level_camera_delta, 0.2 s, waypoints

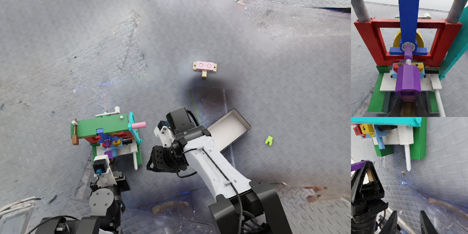R -63 727 119, -59 79 -16, 79 61 6, 33. L -199 750 137, -15 39 91, 99 -1 17, 14. Camera 875, 0 93 36, 100 0 0

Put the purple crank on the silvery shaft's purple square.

R500500500500500500499 L499500505499500500486
